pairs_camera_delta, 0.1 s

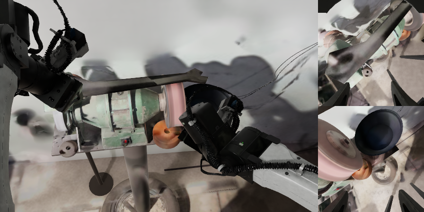R 110 72 699, -4 -10 99, 85 53 8, 75. L -200 -35 591, 18 15 97, 82 52 -23, 66. Camera 765, 0 -61 -79

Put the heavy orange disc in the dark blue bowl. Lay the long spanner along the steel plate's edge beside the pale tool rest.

R: position x=-22 y=+5 z=+16 rotation rx=+9.8 ry=-2.7 rz=+17.1 grip=-2 | L: position x=+28 y=-28 z=+14 rotation rx=+5.6 ry=+7.0 rz=+12.9 grip=-5
